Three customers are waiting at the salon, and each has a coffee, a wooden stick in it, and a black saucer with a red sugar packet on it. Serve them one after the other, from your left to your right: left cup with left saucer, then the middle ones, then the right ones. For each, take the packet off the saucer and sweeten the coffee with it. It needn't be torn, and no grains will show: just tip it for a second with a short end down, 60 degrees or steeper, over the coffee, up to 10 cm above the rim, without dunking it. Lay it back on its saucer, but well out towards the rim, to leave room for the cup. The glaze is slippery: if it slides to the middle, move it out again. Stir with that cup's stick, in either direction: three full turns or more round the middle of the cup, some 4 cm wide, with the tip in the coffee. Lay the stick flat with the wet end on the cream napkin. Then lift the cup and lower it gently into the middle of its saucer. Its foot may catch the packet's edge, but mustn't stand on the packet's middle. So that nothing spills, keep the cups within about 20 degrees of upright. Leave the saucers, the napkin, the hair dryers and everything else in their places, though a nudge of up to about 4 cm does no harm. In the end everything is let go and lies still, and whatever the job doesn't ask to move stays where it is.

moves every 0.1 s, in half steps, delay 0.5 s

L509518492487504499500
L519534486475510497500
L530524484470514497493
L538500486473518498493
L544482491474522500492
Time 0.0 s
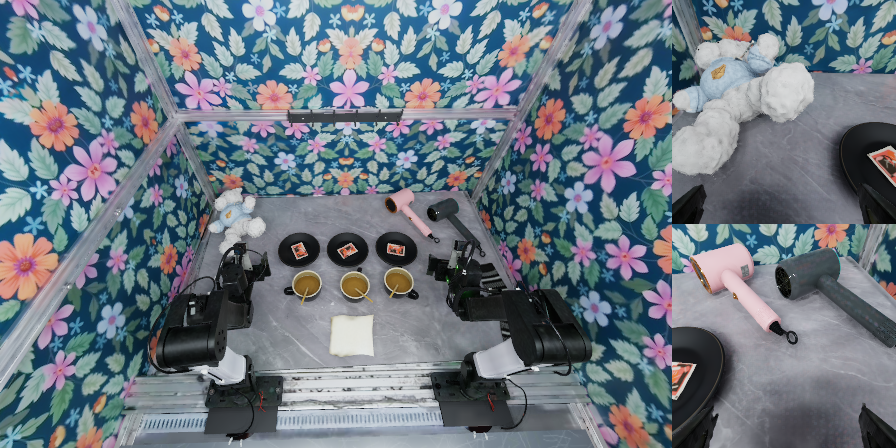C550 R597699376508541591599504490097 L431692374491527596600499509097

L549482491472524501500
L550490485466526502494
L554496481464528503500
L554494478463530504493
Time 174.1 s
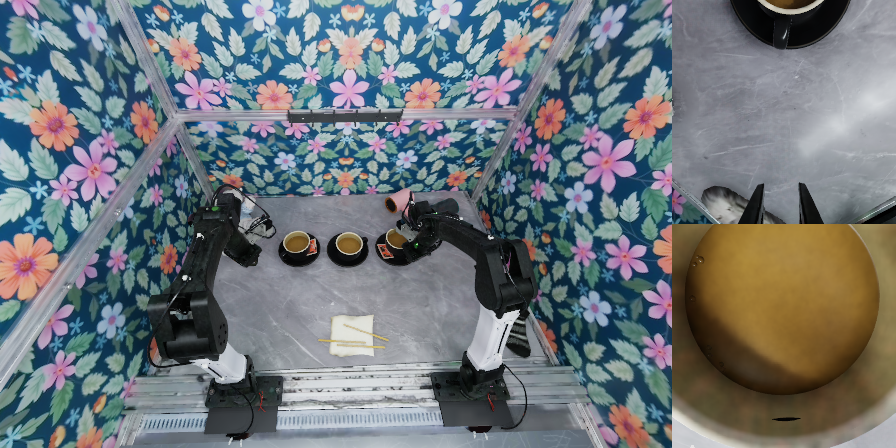C550 R569705380492598516589500546019 L439677358512598516581500441021

R502520499
R502526499
R505532492
R505534490498500501490
R505528492
R503522493
R502520492
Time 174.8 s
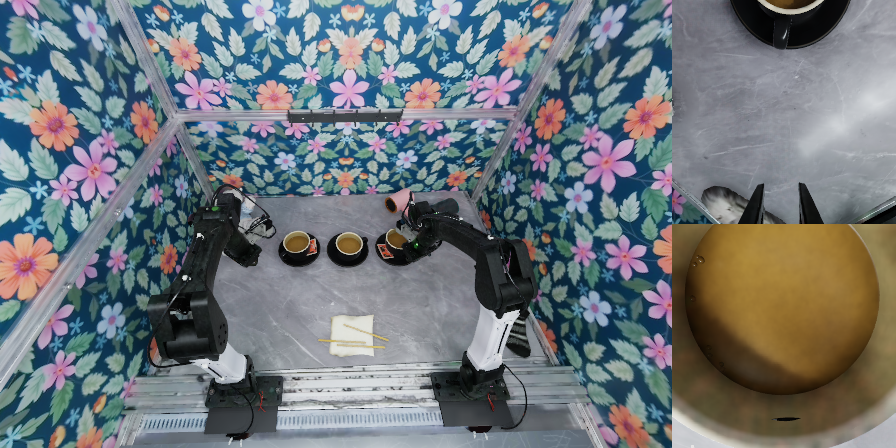C550 R569706380491598517589500546019 L439677358512598516581500441021

R502520492
R504522481493500497526
R506522472489500497526
R508498464483500496521
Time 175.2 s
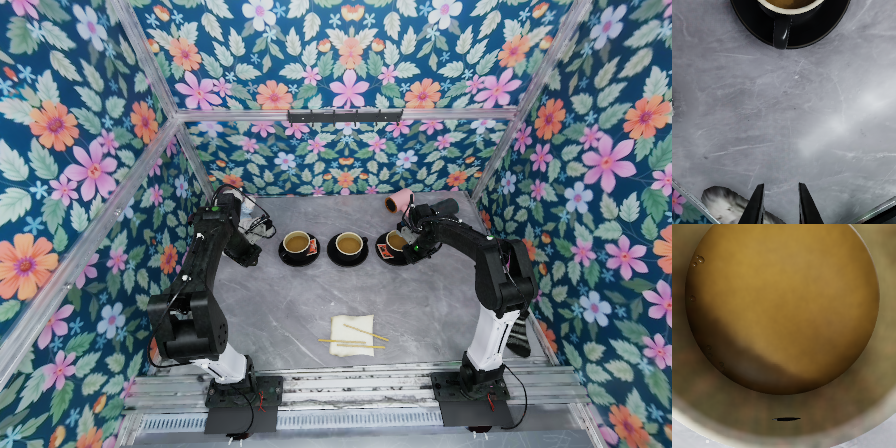C550 R569708379491598517589500546019 L439677358512598516581500441021

R511476453478498495500
R511432458481500496511
R510392468489500497511
R510392478493500497531
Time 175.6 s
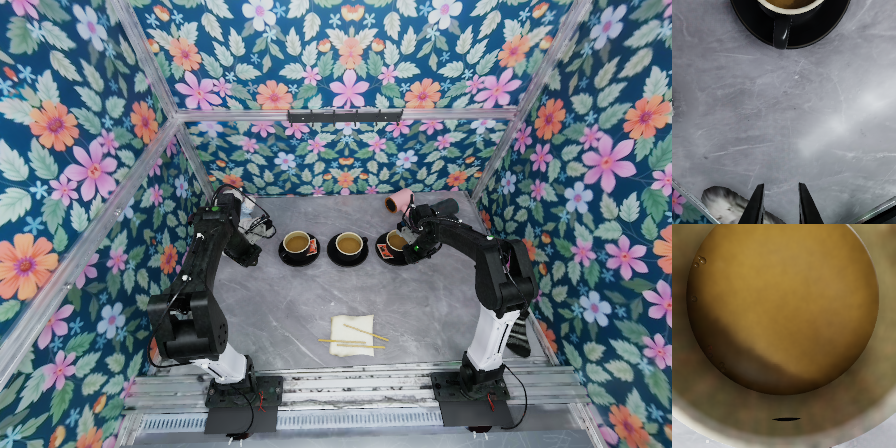C550 R569708380491598518589500546033 L439677358512598516581500441021

R509414480492500498526
R510472470483500496514
R510516463477498493500
R511536460474498493500
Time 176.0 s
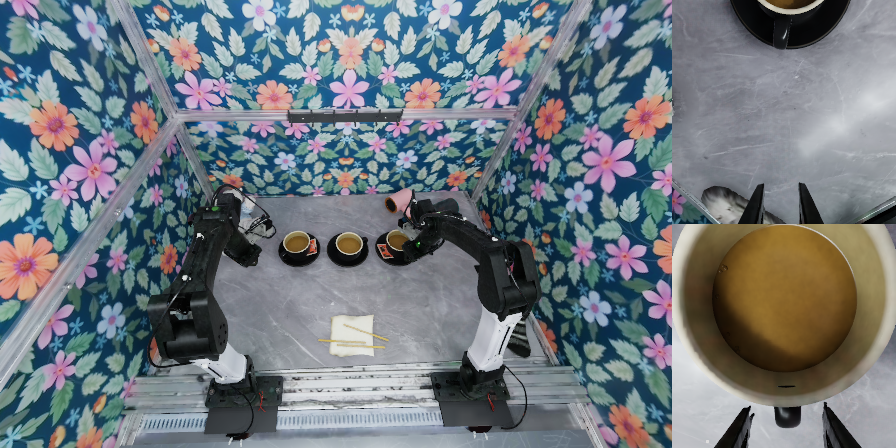C550 R569700380491598519589500546051 L439677358512598516581500441021

R509536466477498493500
R508534471480498494500
R507532474482498494500
R506530480485500495500
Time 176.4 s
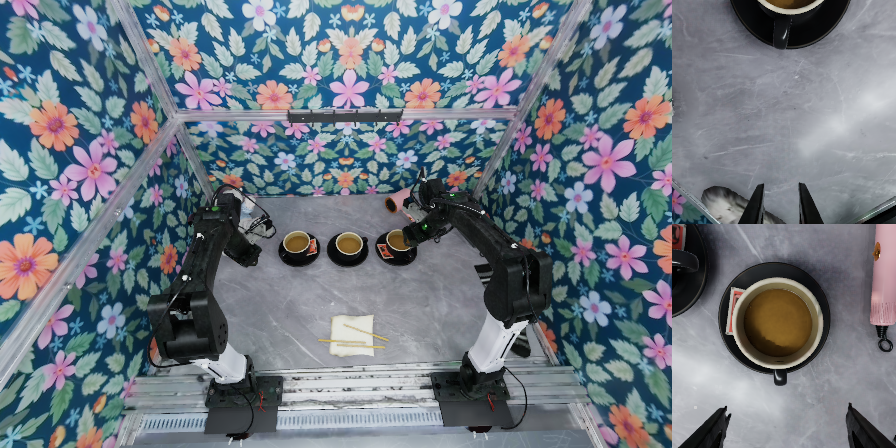C550 R569681383489596527589498545080 L439677358512598516581500441021

R505528485488500496500
R504524491491500496500
R503518493493500497500
R502510496
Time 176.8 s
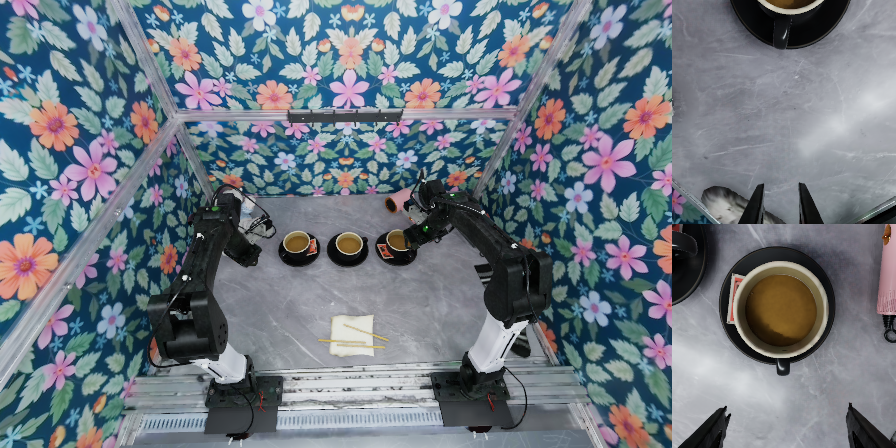C550 R569682380490597523589499546080 L439677358512598516581500441021

R501504497
hold
hold
hold
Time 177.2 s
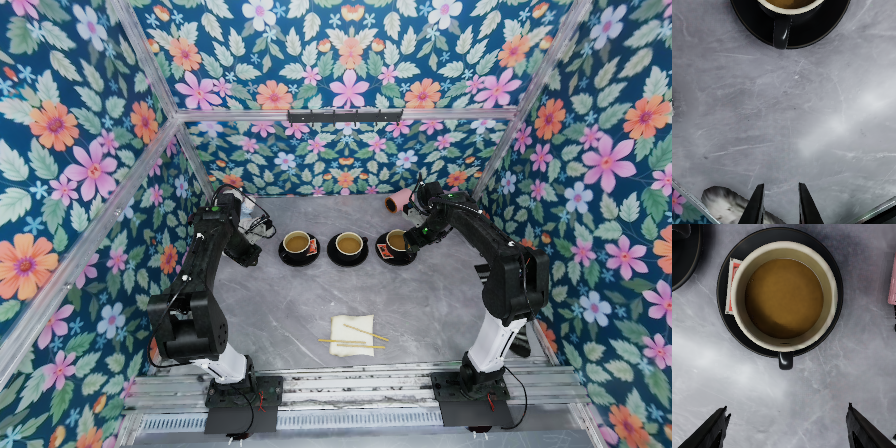C550 R570685378491598518589500546080 L439677358512598516581500441021

hold
hold
hold
hold
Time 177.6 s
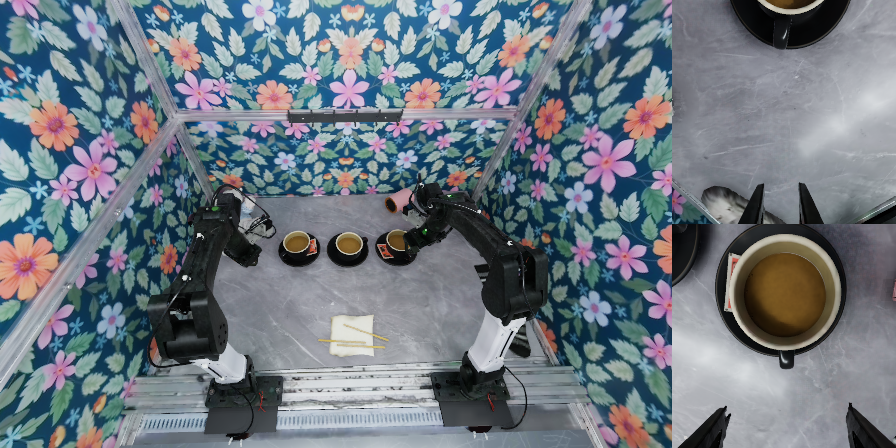C550 R570686378491598516589500546080 L439677358512598516581500441021

hold
hold
hold
hold
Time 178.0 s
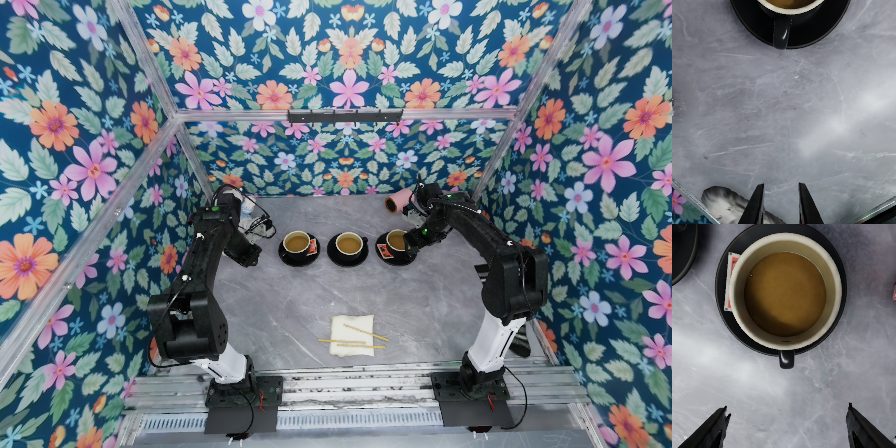C550 R570686378491598516589500546080 L439677358512598516581500441021

hold
hold
hold
hold
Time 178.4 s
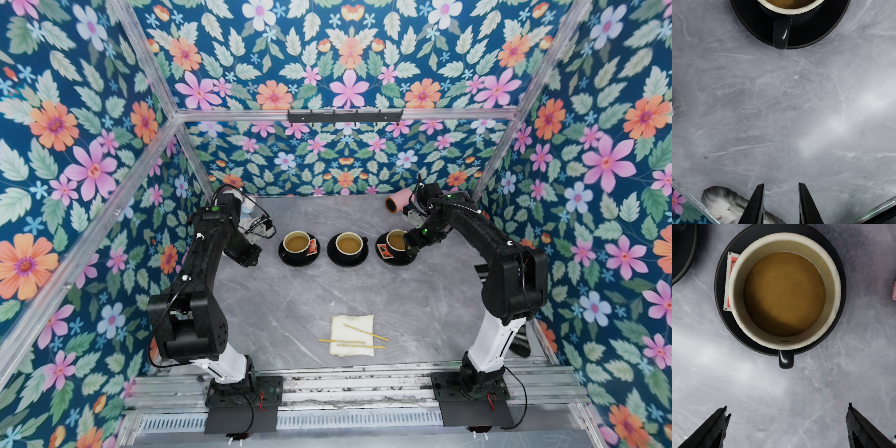C550 R570686378491598516589500546080 L439677358512598516581500441021

done
